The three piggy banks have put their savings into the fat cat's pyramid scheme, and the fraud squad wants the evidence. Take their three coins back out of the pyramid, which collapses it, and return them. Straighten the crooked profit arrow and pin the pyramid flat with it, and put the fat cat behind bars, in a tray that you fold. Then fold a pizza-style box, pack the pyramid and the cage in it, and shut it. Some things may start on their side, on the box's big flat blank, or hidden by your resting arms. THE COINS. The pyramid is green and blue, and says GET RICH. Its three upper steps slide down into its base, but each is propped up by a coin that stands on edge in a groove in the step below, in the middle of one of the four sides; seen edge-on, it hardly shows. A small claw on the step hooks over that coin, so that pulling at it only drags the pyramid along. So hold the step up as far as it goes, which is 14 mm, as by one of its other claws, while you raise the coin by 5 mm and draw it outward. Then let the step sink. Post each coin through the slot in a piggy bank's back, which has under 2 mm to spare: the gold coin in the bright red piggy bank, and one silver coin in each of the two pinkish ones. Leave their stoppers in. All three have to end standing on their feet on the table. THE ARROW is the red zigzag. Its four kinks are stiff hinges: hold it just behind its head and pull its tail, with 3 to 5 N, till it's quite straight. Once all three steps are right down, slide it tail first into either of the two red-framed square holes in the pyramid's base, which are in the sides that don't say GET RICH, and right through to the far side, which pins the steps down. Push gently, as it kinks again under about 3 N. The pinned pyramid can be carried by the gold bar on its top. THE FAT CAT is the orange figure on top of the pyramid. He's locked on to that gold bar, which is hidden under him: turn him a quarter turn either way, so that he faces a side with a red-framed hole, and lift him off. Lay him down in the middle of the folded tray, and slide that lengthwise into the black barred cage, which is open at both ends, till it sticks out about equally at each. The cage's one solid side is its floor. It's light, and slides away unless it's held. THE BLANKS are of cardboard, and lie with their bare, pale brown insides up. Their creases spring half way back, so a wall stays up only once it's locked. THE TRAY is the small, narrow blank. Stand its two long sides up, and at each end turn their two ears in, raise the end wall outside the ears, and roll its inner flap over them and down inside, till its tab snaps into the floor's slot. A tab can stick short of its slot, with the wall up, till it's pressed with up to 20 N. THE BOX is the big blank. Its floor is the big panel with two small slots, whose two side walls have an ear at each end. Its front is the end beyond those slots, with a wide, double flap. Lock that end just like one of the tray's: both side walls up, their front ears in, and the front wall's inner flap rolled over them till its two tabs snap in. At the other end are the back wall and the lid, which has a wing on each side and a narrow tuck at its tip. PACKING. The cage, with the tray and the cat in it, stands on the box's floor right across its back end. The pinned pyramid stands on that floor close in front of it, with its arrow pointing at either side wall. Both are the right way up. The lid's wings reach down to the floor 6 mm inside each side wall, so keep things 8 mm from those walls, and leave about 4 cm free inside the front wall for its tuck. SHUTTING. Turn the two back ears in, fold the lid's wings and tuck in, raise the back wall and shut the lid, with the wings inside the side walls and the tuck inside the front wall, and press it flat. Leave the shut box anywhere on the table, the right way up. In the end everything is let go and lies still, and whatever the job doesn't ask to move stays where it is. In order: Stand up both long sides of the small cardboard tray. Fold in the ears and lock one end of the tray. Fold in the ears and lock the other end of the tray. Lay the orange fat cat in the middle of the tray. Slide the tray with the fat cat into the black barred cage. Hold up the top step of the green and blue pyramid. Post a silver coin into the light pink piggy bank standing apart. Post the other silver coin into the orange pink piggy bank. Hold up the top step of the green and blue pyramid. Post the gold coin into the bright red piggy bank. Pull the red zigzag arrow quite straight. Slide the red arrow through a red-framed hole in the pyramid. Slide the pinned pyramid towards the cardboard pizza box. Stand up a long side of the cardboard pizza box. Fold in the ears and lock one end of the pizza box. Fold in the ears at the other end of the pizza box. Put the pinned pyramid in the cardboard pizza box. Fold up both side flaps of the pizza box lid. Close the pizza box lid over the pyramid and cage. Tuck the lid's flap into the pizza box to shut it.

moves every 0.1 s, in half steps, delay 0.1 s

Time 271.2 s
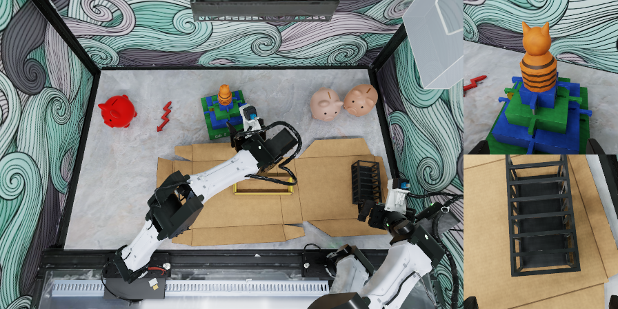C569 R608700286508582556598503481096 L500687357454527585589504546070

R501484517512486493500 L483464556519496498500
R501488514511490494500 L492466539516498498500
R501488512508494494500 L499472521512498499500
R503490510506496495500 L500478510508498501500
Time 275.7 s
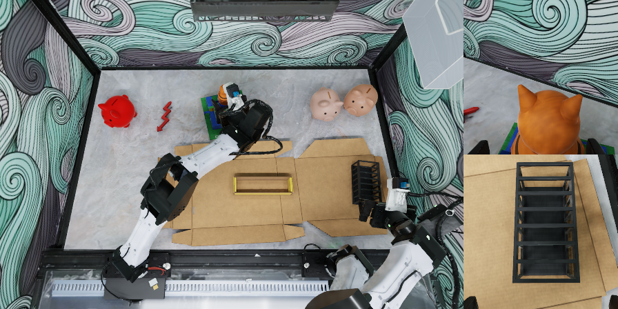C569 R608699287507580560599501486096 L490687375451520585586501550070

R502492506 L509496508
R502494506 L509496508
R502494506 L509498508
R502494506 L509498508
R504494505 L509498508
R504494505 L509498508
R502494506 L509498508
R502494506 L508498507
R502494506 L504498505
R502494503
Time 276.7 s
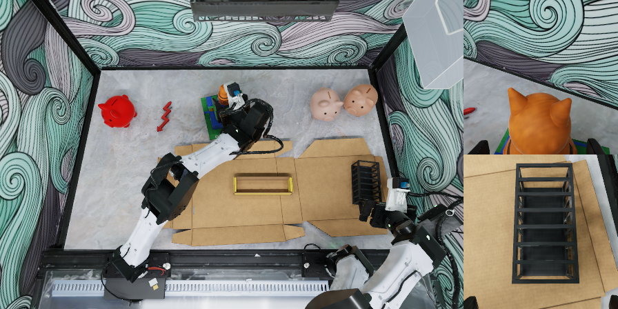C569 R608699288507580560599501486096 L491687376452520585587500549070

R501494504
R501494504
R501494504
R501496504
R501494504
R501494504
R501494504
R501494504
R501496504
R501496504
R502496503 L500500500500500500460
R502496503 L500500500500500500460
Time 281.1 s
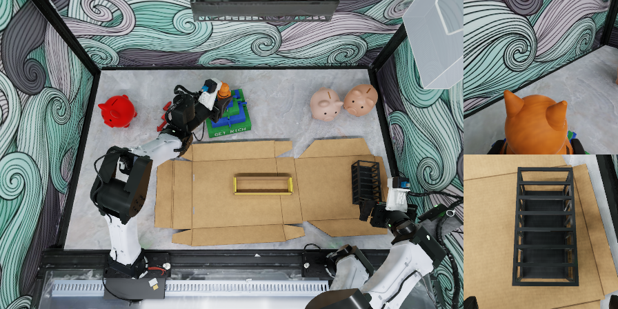C569 R608698288507579561599501487096 L493686379567519572573499432046

L511500481500548503490
L511500481498548501490
L510502480498544501490
L510502480498540501490
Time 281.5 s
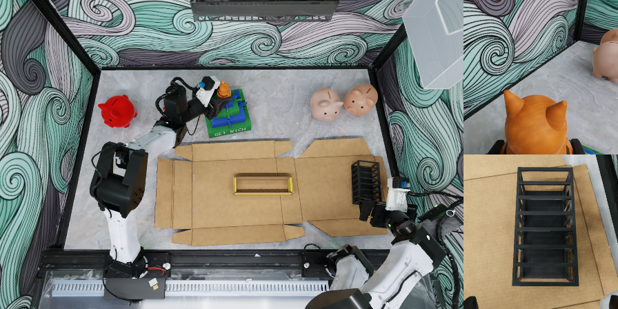C569 R608698288507579561599501487096 L493686379580520557558500419046

L510500480498532501490
L510500480497526500490
L508500481499520498490
L509500483499514498490
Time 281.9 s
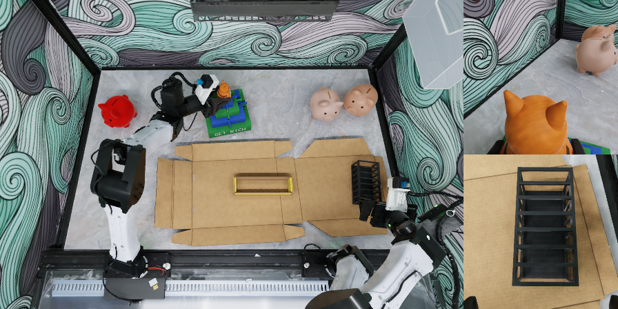C569 R608698288507579561599501487096 L494686378586520548549500413046

L506500485499510498490
L506500488499508498490
L506500488499506498490
L505500491499506498490
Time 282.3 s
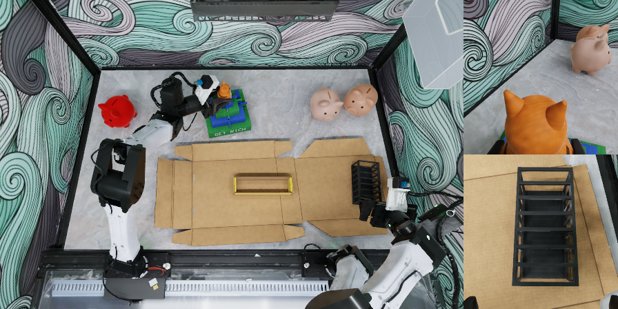C569 R608698288507579561599501487096 L494686378586520546547500412046

L505500491499506498490
L505500491499506498490
L505500491499506498490
L505500491499506498490
L505500491
L505500491
L504500492
L504500492
L505500491
L505500491
L505500491
L505500491
L504500492
L504500492
L504500492
L504500492
L504500492
L504500492
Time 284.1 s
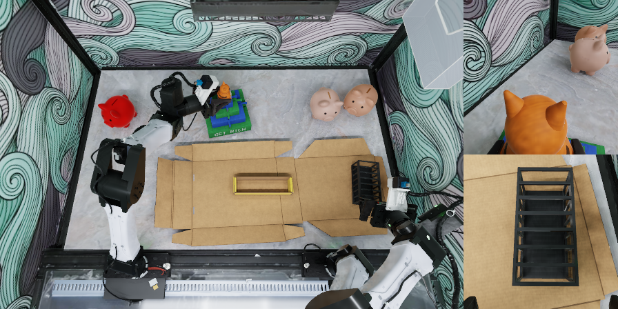C569 R608698288507579561599501487096 L494686377587520545546500411046

L504500495
L502500496
hold
L501474494
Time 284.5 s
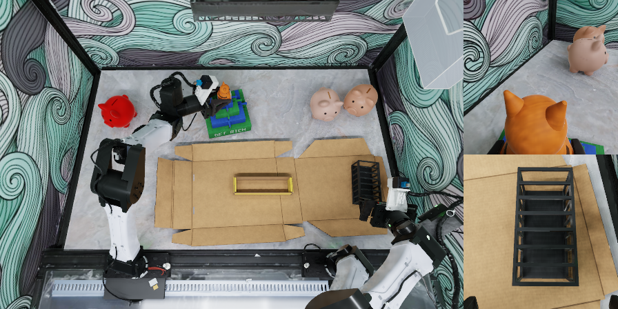C569 R608698288507579561599501487096 L494686377587519545546499411046

L500448490
L500426490
L499402488
L497390490
L497378492509500498490
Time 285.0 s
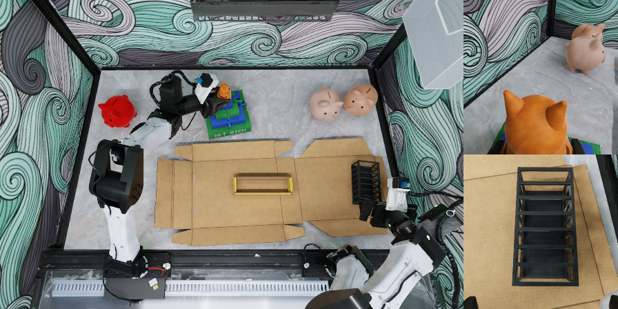C569 R608698288507579561599501487096 L494685376587524543545494411046

L498382494513500497490
L499390496515500496490
L500410497516500495490
L502422499519500495490
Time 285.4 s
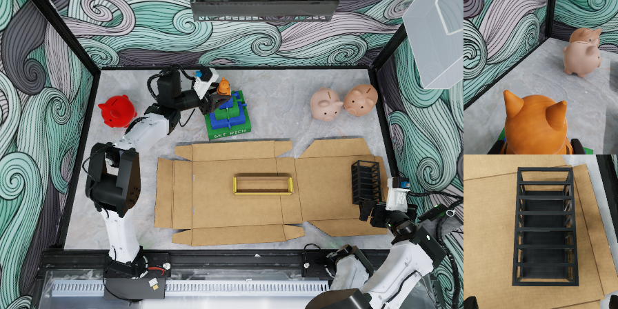C569 R608698288507579561599501487096 L494680376587525542545492411046

L501430502519500495490
L501436502519500495490
L502440503519500495490
L502438503519500495490
L501438504519500495490
L501438504519500495490
L501438504519500495490
L502438503519500495490
L502438503519500495490
L502440503518500496490
L501442504518498496490
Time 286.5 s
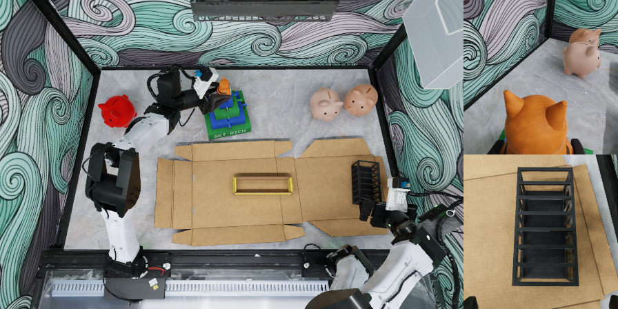C569 R608698288507579561599501487096 L494680376587525542545493411046

L501442504518498496490
L501442504516498495490
L500442503516498495490
L500442503516498495490
L500444503515498496490
L498450504513496497490
L496452505512494499490
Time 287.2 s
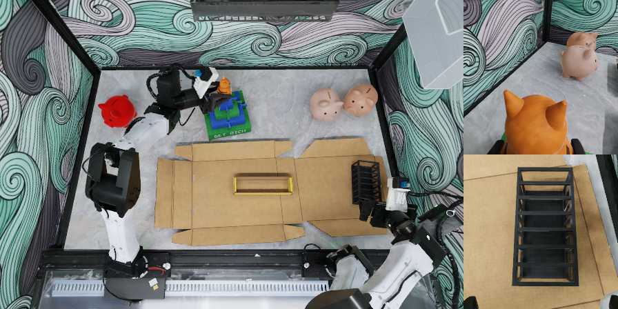C569 R608698288507579561599501487096 L494678376588523541543494410046

L496454508512494499490
L496454508512494499490
L496454508512494499490
L495456506510494500490
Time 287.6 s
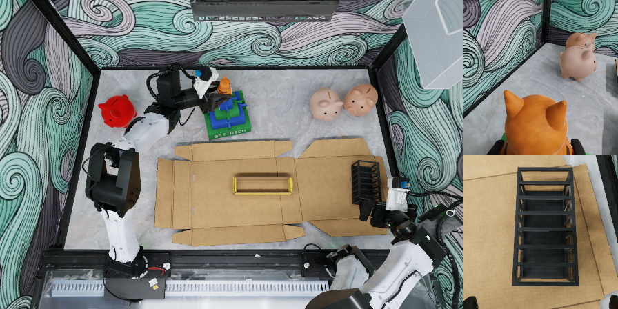C569 R608698288507579561599501487096 L494678376589522541543495410046

L495458506510492500490
L495458506510492500490
L493458508510492500490
L493458508510492500490
L493458508510492500490
L495458506510492500490
L506464482507494509490
L518474458503496520490
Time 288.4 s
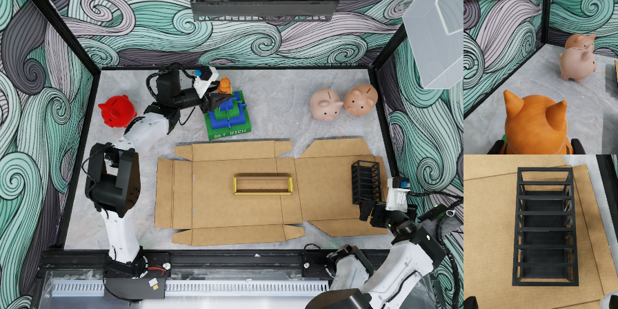C569 R608698288507579561599501487096 L494676375589522541542496410046

L539494419499502534490
L553520385493510546490
L558542369487514555490
L552554368485514559490
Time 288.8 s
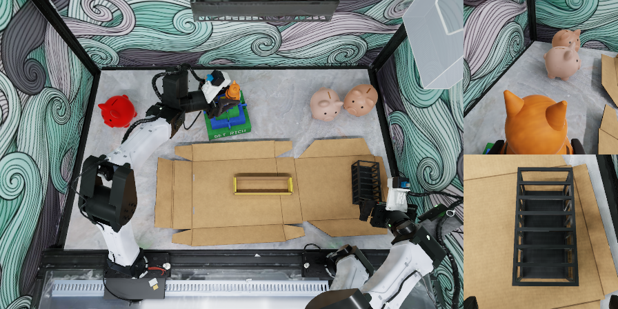C569 R608698288507579561599501487096 L505670361588533534534504406046

L544564372484512561490
L537564375485512562490
L532564379485514562490
L526560384488514560490
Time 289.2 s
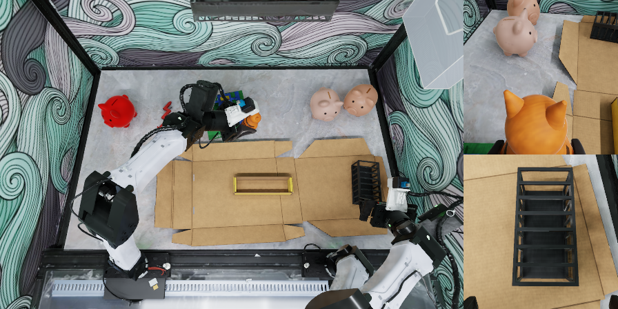C569 R608698288507579561599501487096 L516677339580557519521505402046

L514564391489514557490
L503574394489512557490
L488584403490510556490
L479592408492510555490
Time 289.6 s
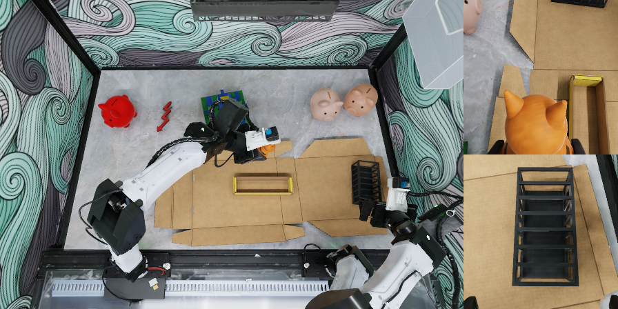C569 R608698288507579561599501487096 L522685321567574507508503400046

L471592424494510551490
L466596433494508548490
L461590450492504542490
L462582461493502536490
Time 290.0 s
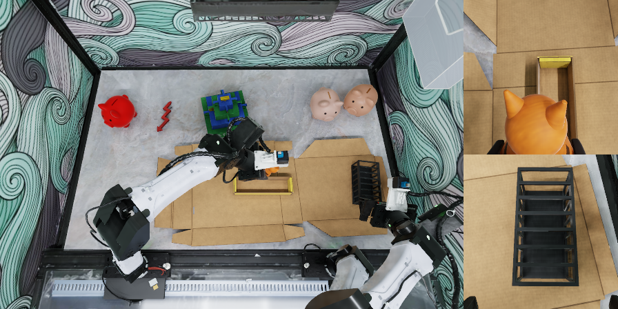C569 R608698288507579561599501487096 L523692310555583502500502400046

L466568479493500531490
L469558486495498526490
L471552489494498522490
L474546490496498521490
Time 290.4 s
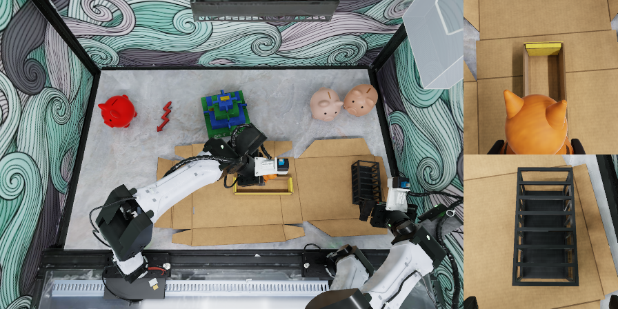C569 R608698288507579561599501487096 L521694309551586501499501400046

L475544491496498518490
L475544491496498518490
L477544490496498518490
L477544490496498518490
L477544490496498518490
L477544490496498518490
L477544490496498518490
L478540492495498516490
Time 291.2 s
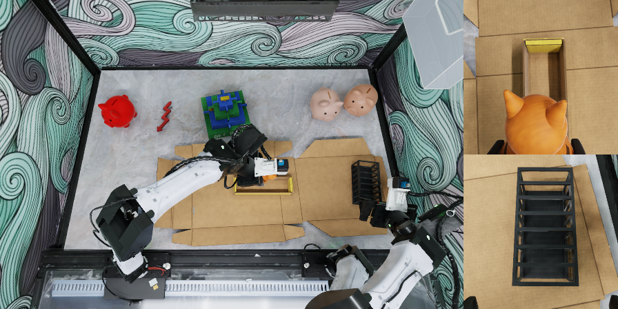C569 R608698288507579561599501487096 L520696308549587501500502400046

L482528494496498511490
L490514497498498507490
L494504499
hold
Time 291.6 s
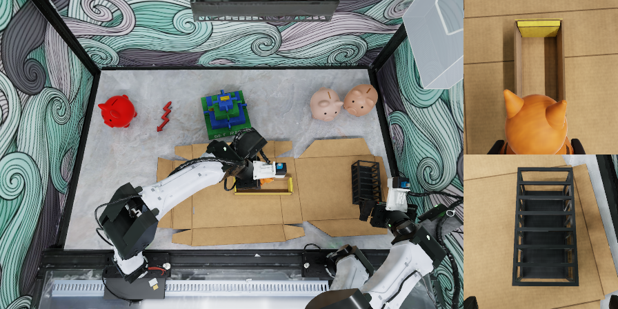C569 R608698288507579561599501487096 L519700307544590500500500400046

hold
hold
L501502502499500506490
L505506506503500510490
L502520506502498519490
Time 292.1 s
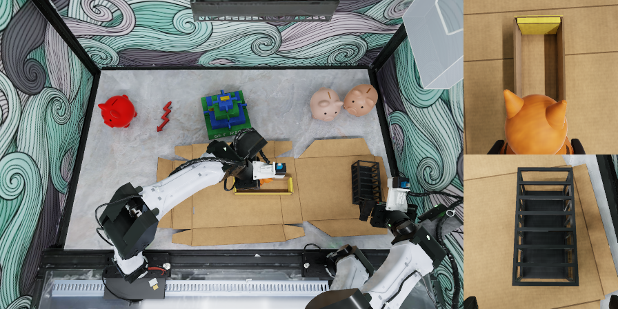C569 R608698288507579561599501487096 L518701307542591500500499400046

L501526504503498523490
L494528502501496524490
L492520503500496520490
L491514505501496517490
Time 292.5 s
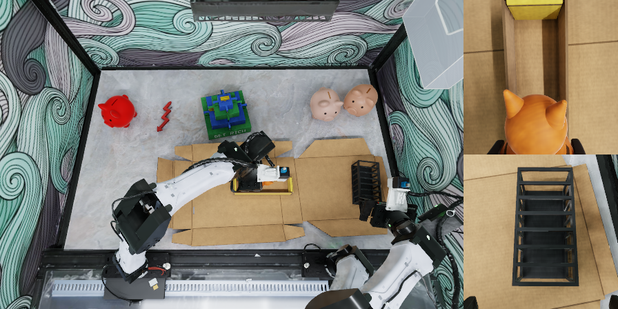C569 R608698288507579561599501487096 L518707307531595499499500400046

L492508506501496514490
L496508505501496512490
L497510502501498512490
L497510502501498512490
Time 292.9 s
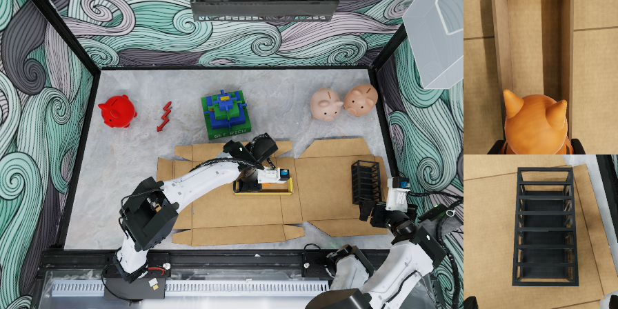C569 R608698288507579561599501487096 L517710307524597499499500400046

L498508504501496512490
L499506506500496510490
L499500506501496507490
L501498504501496504490
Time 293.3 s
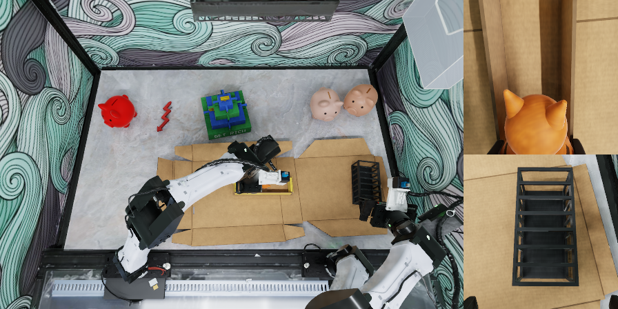C569 R608698288507579561599501487096 L516712306519598499498500400046

L501498504
L502498506
L502498506
L502498506
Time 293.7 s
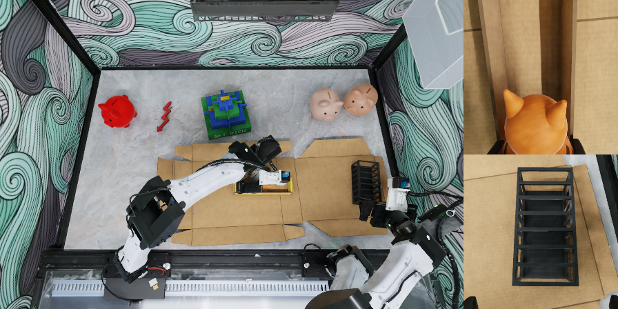C569 R608698288507579561599501487096 L516712306518598500499500400046

L502498506
L501498504
L502498506
L502498506
L502498506
L501498504
L501498504
L501498504
L501498504
L501498504
L501498504
L502498503
hold
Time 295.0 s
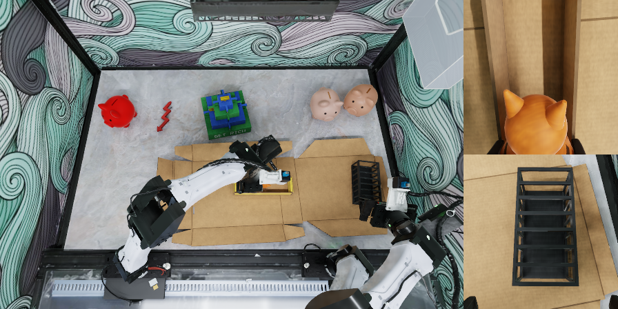C569 R608698288507579561599501487096 L516712307518598500500500400046

hold
hold
hold
L503496500
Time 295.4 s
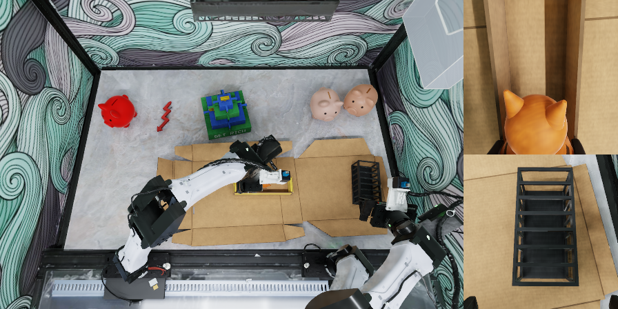C569 R608698288507579561599501487096 L516712307517598500500500400046

hold
L500498500499500498515
L500498500499500498515
L500498500499500498514
L499498498
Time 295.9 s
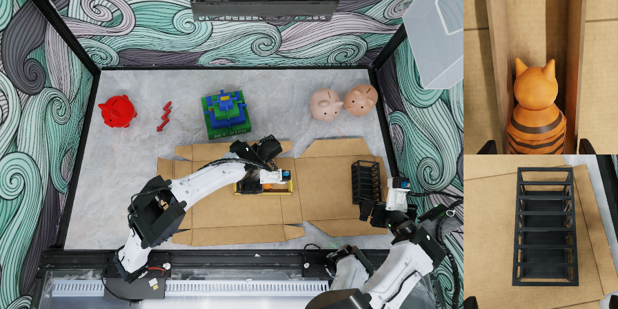C569 R608698288507579561599501487096 L516711307518598501500501400060

hold
hold
hold
hold
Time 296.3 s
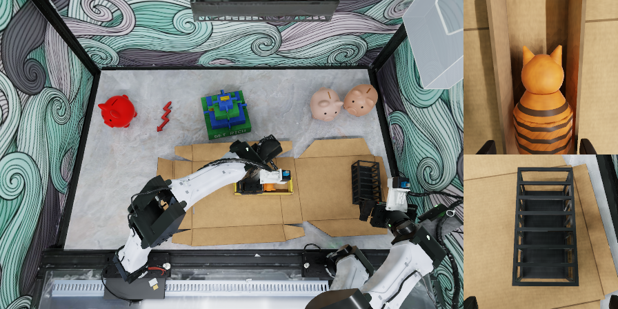C569 R608698288507579561599501487096 L516711307518598501500501400060

L480490500501502494517
L463480501501502489517
L448482498501504469515
L445476505503502445506
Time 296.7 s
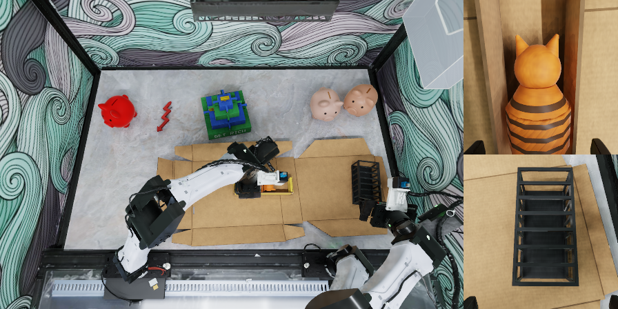C569 R608698288507579561599501487096 L511714305518598498501498400079

L463476511505502422500
L489482516509504407500
L512484516513508399500
L521482517514512398500
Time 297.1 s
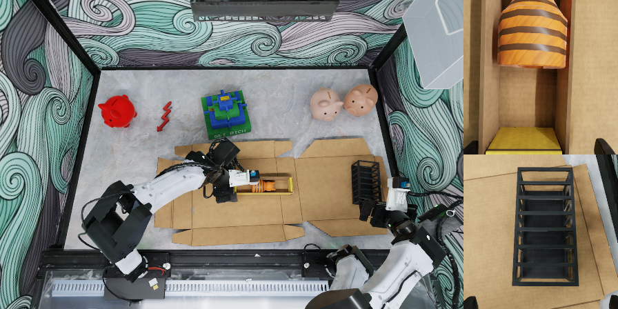C569 R608698288507579561599501487096 L499718304548588497507493400082

L532478518518512415500
L540472522521512436500
L537478515519512460500
L529488508515512473500
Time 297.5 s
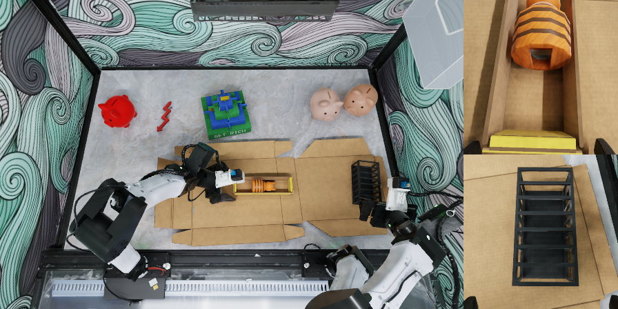C569 R608698288507579561599501487096 L500718307572569500504496400082

L516496501508508484500
L509498495504508489500
L505498494504506492500
L504500492502506493500
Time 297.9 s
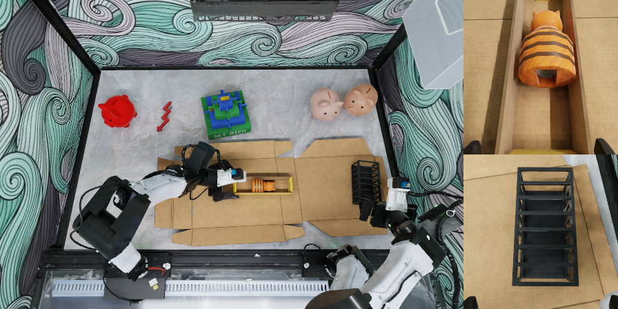C569 R608698288507579561599501487096 L502718308575566501503498400082

L501500492502506493500
L501502492502506493500
L500502490501506494500
L501502489502506496500
